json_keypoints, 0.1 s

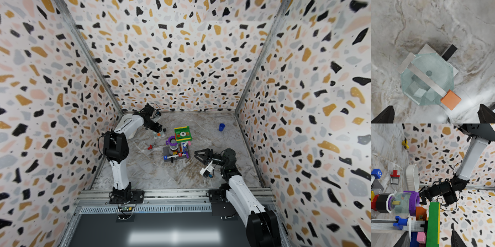R 181 -124 221, 28 96 -3, 1 3 100, 45. L 462 175 117, 33 -18 -93, -48 -88 0, 92. Camera -138 -48 898, 64 -2 -77, -1 -100 1
{"right": {"points": [147.1, -238.9, 224.9, 180.7, -124.8, 188.5, 181.4, -122.9, 253.7]}, "left": {"points": [422.5, 196.5, 227.9, 434.6, 125.5, 116.7, 488.9, 223.8, 116.6]}}

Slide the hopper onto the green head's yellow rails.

{"right": {"points": [147.1, -238.9, 224.9, 180.7, -124.8, 188.0, 181.4, -122.9, 254.4]}, "left": {"points": [429.6, 201.6, 207.2, 445.3, 130.7, 95.9, 494.6, 233.8, 95.8]}}
